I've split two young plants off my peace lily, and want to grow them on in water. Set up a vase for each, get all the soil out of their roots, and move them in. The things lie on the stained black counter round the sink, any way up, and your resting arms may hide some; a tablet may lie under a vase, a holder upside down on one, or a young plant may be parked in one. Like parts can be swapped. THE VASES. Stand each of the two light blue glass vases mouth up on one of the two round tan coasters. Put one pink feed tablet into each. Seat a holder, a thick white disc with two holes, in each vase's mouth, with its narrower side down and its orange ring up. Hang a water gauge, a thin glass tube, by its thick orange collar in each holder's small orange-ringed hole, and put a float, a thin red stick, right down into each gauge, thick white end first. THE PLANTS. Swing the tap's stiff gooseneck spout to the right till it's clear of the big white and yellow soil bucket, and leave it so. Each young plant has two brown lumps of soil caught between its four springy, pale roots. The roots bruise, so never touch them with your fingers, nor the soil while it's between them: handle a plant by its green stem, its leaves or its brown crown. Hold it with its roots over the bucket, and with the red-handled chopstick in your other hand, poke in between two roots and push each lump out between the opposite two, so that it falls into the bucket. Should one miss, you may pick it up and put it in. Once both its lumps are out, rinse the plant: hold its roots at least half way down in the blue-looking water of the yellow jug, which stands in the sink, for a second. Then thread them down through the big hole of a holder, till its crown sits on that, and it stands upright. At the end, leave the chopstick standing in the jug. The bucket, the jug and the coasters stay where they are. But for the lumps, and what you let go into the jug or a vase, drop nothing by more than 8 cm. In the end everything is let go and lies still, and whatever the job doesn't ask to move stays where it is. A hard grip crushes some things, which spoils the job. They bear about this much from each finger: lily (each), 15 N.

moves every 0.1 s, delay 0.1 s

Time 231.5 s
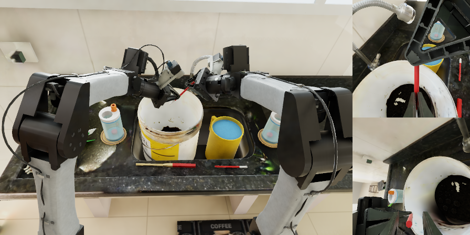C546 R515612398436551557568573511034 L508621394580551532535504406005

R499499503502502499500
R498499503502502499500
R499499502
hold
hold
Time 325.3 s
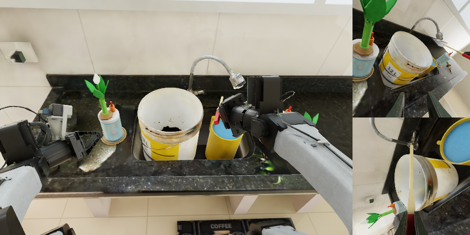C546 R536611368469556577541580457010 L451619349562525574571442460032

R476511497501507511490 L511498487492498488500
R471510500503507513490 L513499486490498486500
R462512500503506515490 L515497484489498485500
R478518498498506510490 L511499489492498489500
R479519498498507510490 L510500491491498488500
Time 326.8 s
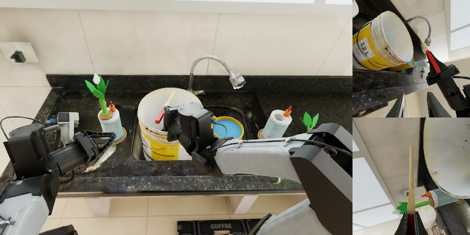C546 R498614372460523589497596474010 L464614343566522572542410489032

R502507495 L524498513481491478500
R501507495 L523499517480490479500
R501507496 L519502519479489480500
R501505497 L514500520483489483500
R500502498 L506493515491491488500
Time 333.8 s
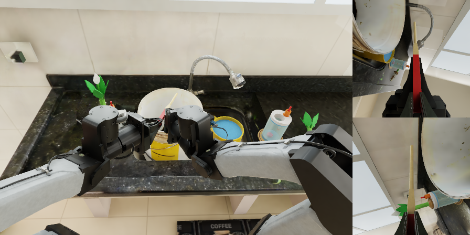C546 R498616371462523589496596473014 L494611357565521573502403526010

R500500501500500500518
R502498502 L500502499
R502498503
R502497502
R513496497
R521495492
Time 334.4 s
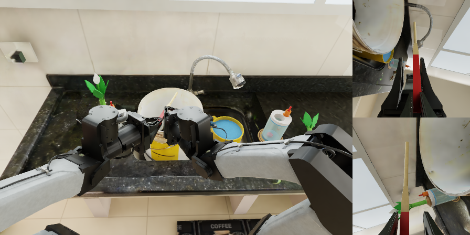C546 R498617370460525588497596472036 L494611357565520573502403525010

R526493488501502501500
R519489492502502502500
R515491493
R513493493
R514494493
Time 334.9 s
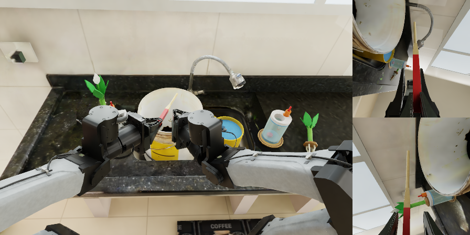C546 R505616366462525589497596472036 L494611357565521573502403526010

R512492494
R510493495
R510494495
R510495495
R510494494
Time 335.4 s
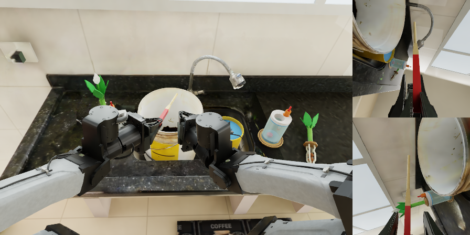C546 R509616364462525589497596472036 L494612357565521573502403526010

R507495496
R504495498
R503496499
R503496499
R503496499
R503496499
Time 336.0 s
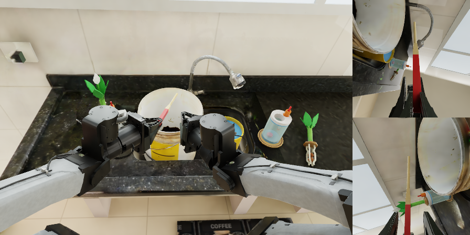C546 R510615363462525589496596472036 L494611357565521573502403526010

R502497499
R502498500
hold
hold
hold
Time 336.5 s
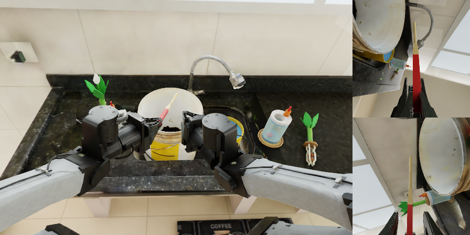C546 R511614363462524589496596473036 L494611357565521573502403526010

hold
R514501503498498495500
R529502507496496491500
R527496507498495493500
R523491507500491493500
R523490508499489491500
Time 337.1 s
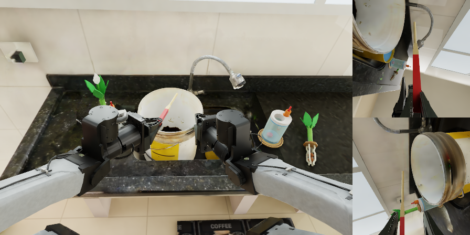C546 R522619364465534587504594465036 L494611357565521573502403526010

R519486509500490492500
R518480510502488492500
R522481511501487491500
R522483511502488491500
R522484513502487491500
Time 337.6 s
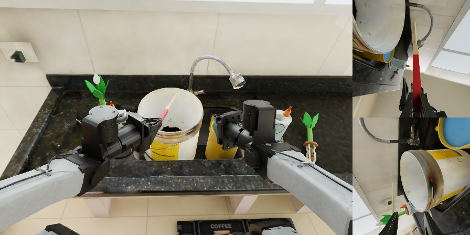C546 R537620367465546581517589457036 L494611357565521573502403526010

R525489513500487489500
R529490514500488489500
R530489515501487488500
R531490515501487487500
R533491516501487487500
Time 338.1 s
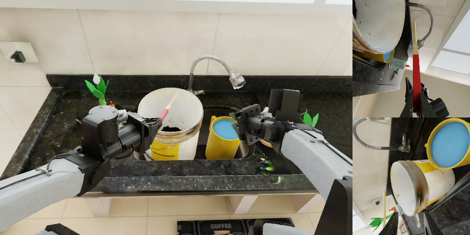C546 R551622370464558573531581451036 L494611357565521573502403526010

R535491517501487486500
R537493518501487486500
R537494519502488486500
R539496519501488485500
R540497518500488485500
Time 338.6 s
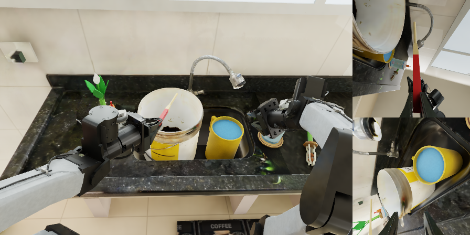C546 R567623373466569564547571448036 L494611357565521573502403526010

R541498519500489485500
R543500519500489485500
R544502518499490484500
R546504518498491484500
R547505517498491484500
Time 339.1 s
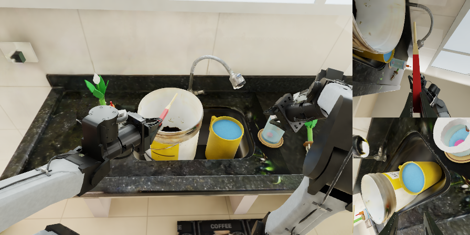C546 R583625377469578555563560450036 L494611357565521573502403526010

R548506517497491484500
R548508516497492484500
R548509516496492483500
R548510515495492484500
R548511514495492484500
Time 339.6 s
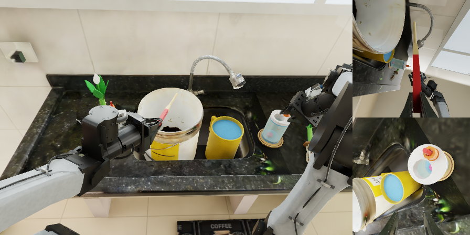C546 R600629382477585547576546454036 L494611357565521573502403526010

R549512514495492484500
R549513513495493485500
R546513513495493485500
R546514512494493486500
R546515512494493486500
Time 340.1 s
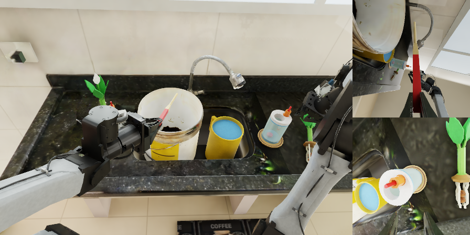C546 R617633386488591539586529458036 L494611357565521573502403526010

R540513511495495487500
R540516510495495487500
R542517510494495487500
R534515509495496490500
R535519507494496490500
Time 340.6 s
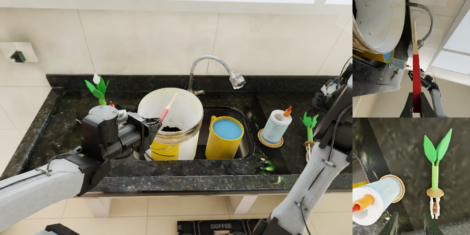C546 R632638390499594533592514464036 L494611357565521573502403526010

R535518508495496490500
R530515508496497491500
R520521504497498494500
R513524504498499496500
R510525504499499497500
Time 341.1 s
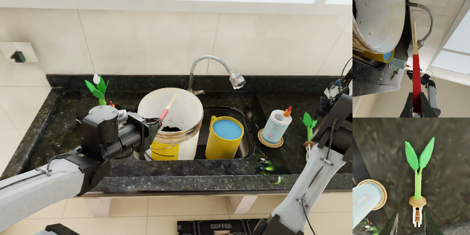C546 R642643392506595529595504468036 L494611357565521573502403526010

R505530501497500499500
R504530499496501500500
R504526500496501500500
R504524500497501500500
R504525501
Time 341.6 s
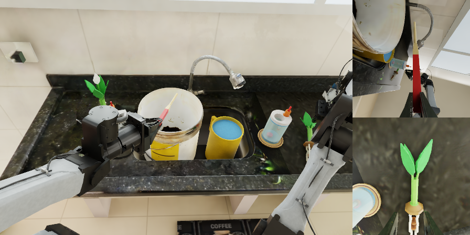C546 R643648393508595529595501469036 L494611357565521573502403526010

R503524501
R503524500
R503522500
R502521499497501501500
R502519499497501501500
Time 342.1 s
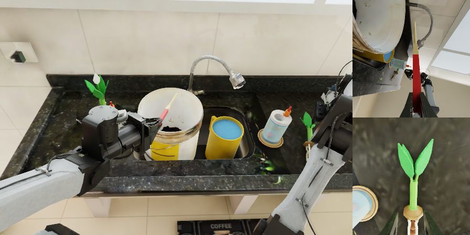C546 R644650394508595529595501469036 L494611357565521573502403526010

R502517499
R502516500
R502516500
R502512500
R502504501
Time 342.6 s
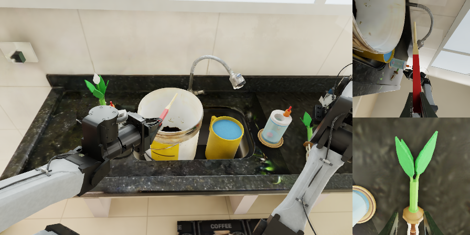C546 R644655393507596526595502469036 L494611357565521573502403526010

R503498502
R502496502
R502496502
R501497502
R501497502
R501498501
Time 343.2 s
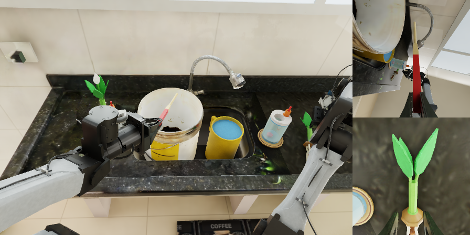C546 R644656393508596526595501469036 L494611357565521573502403526010

R500498501
R500498501
hold
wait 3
R501512502
R502522503
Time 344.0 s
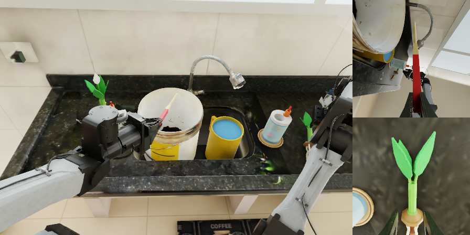C546 R644655393508596527595501468036 L494611357565521573502403526010

R502524502
R498528498498500502500
R496529497497500502500
R495528497497500503500
R494524495496500503500
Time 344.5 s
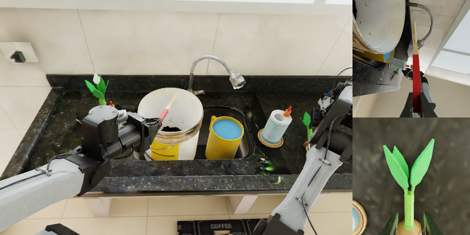C546 R647660396511595530595499468036 L494611357565521573502403526010

R494523496497500503495
R494520497497499502495
R493521497497499502495
R492523497497499502500
R492523497497499503500
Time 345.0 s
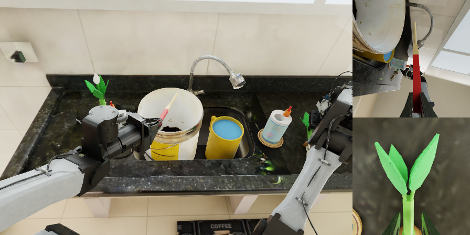C546 R647664397511595530595499468030 L494611357565521573502403526010

R492521495496499503495
R492517496497499503495
R493513496497499502495
R493511497498499502500
R494511497498499502495
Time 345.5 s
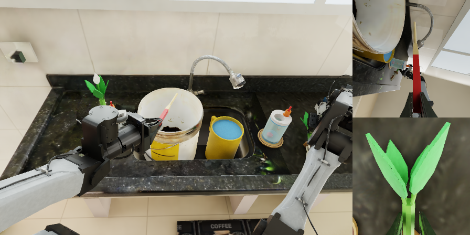C546 R647666396510595529595500468023 L494611357565521573502403526010

R494511497497499502495
R494510497498499502495
R495509497
R496505498
R499501500
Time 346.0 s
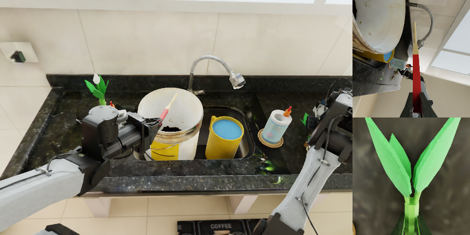C546 R646669395508596527595501468016 L494611357565521573502403526010

hold
hold
hold
R500500501
R499500501500500500495
R499500501500500500495
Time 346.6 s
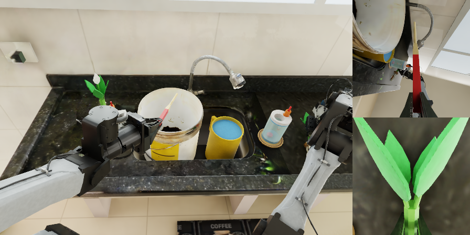C546 R646670395508596527595501468016 L494611357565521573502403526010

R499500501500500500495
R500500501500500500508
hold
hold
hold
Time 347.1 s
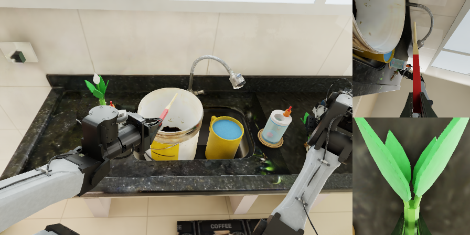C546 R646670395508596527595501468016 L494611357565521573502403526010

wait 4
R500485501501500499500 L497500498503501505491
R500470501503500498500 L494501496505503510491
R501467502503500497500 L494500496505503510491
R501453503505500496500 L493497496507504511491
R501438504507500495500 L494496495508505513491
R503435506508500494500 L496494497508505511491
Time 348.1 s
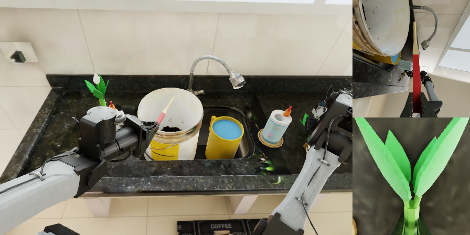C546 R644669393506597524595502468016 L491614354564528572514404524010

R501426508510499493500 L497490497509506511491
R497423509511498494500 L496490497509506512491
R495429508511498495500 L497487498510506510491
R488428510512497497500 L497482500511507510491
R481429509513496499500 L497483499511507511491
